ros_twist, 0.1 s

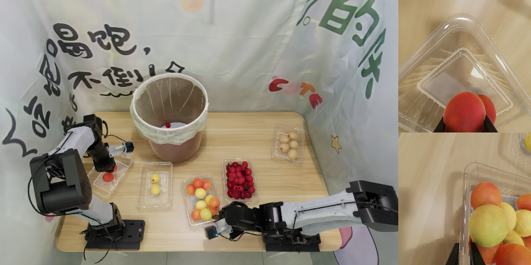R 38 -45 37, 19 62 -76, 86 26 43, 13. L 227 370 55, -3 -1 -100, -90 -44 3, 33. Camera -152 21 898, 54 0 -84, 1 -100 1

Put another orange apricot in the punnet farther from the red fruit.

right_twist: {linear: {x: 0.000, y: 0.000, z: 0.000}, angular: {x: 0.00, y: 0.00, z: 0.00}}
right_gripper: {position: 0.010}
left_twist: {linear: {x: 0.001, y: 0.000, z: -0.034}, angular: {x: 0.00, y: 0.00, z: 0.00}}
left_gripper: {position: 0.030}
